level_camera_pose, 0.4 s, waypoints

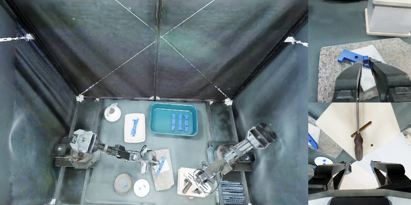R 217 1084 10, -24 93 -27, 74 0 -67, 46. L 51 1188 158, 89 44 -11, -7 -11 -99, 8. Camera 1258, 2 89 45, 100 -2 0
R554771253476593473574500433046 L513797290589544489493489401008

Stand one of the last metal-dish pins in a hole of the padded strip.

L517797292592538490491496401002
